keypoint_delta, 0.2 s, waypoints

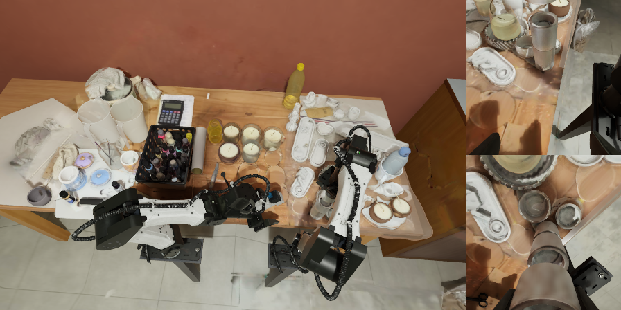R 325 792 343, 8 99 6, 62 0 -78, 50. L 138 838 302, 83 53 15, 18 0 -98, 77. Camera 968, 1 85 52, 100 -1 0

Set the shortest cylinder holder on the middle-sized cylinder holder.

R499506498516501498504499502 L499501500502499495500500504
